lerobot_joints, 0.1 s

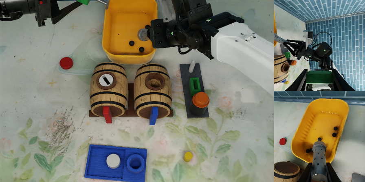R joints 26 117 93 -21 -9 14, 489 -40 142, 55 44 -71, 35 -89 -28, 25. L joints -5 97 85 -11 61 -61, 432 115 337, 35 -92 -18, -7 -22 97, 44. Camera 11 4 730, 46 0 -89, 0 -100 0
{"right_j1.pos": 26.1, "right_j2.pos": 116.5, "right_j3.pos": 92.7, "right_j4.pos": -21.4, "right_j5.pos": -9.2, "right_j6.pos": 14.4, "right_grip.pos": 28, "left_j1.pos": -5.3, "left_j2.pos": 97.4, "left_j3.pos": 85.4, "left_j4.pos": -10.9, "left_j5.pos": 61.3, "left_j6.pos": -61.3, "left_grip.pos": 48}

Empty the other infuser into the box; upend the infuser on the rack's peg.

{"right_j1.pos": 26.8, "right_j2.pos": 118.2, "right_j3.pos": 94.8, "right_j4.pos": -22.2, "right_j5.pos": -8.8, "right_j6.pos": 14.0, "right_grip.pos": 0, "left_j1.pos": -5.3, "left_j2.pos": 97.4, "left_j3.pos": 85.4, "left_j4.pos": -10.9, "left_j5.pos": 61.3, "left_j6.pos": -61.3, "left_grip.pos": 0}
